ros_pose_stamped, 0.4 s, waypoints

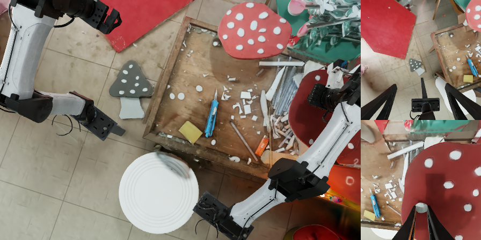R 486 -289 172, 19 17 -97, 31 -94 -10, 23. L 275 349 309, 44 -2 -90, -1 -100 2, 95. Camera 72 -66 1010, 12 9 -99, 60 -80 0
right_pose: {position: {x: 0.4862, y: -0.2890, z: 0.1717}, orientation: {x: -0.980, y: -0.152, z: -0.108, w: 0.069}}
right_gripper: {position: 0.0227}
left_pose: {position: {x: 0.2750, y: 0.3492, z: 0.3088}, orientation: {x: 0.974, y: -0.004, z: 0.226, w: 0.012}}
left_gripper: {position: 0.0945}

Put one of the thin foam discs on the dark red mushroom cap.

right_pose: {position: {x: 0.4863, y: -0.2877, z: 0.1686}, orientation: {x: -0.980, y: -0.152, z: -0.106, w: 0.074}}
right_gripper: {position: 0.0163}
left_gripper: {position: 0.0946}
